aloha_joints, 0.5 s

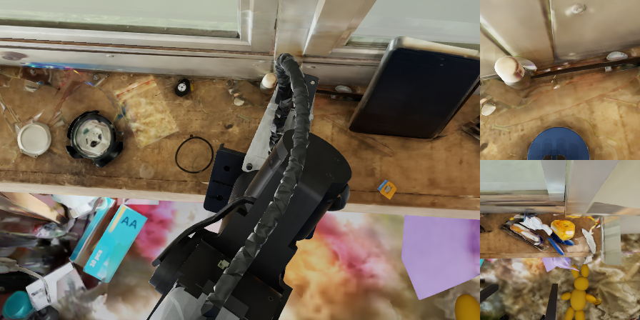R joints -13 77 98 -84 -6 -11, 271 -275 319, 47 0 -88, -1 -100 -1, 93. L joints -31 96 39 2 -10 -15, 333 68 25, 58 -13 -80, -21 -98 1, 5. Camera 238 105 726, 12 0 -99, 7 -100 1
[-0.533, 1.678, 0.678, 0.041, -0.181, -0.263, 0.05, -0.231, 1.337, 1.711, -1.472, -0.107, -0.194, 1.00]

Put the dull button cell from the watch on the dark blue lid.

[-0.536, 1.679, 0.678, 0.041, -0.190, -0.269, 0.21, -0.231, 1.337, 1.711, -1.472, -0.107, -0.194, 1.00]
